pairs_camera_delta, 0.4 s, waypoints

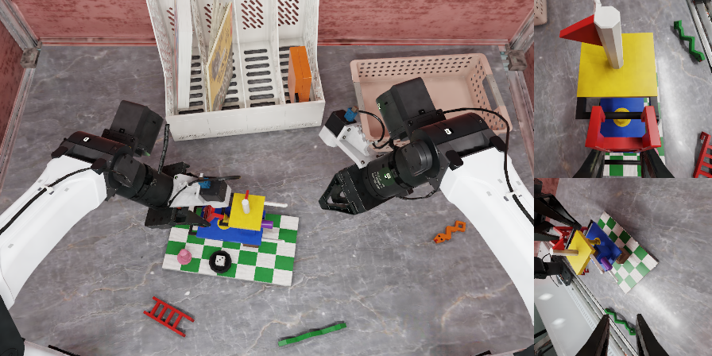R 102 34 703, -60 34 72, 69 -23 68, 25. L -105 58 758, 63 38 68, -14 92 -37, 33. Camera 847, -1 -42 -91

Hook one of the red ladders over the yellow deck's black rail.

R: position x=+0 y=+0 z=+0 grip=+1 | L: position x=+9 y=-5 z=-6 rotation rx=+0.0 ry=+2.9 rz=-1.4 grip=-33
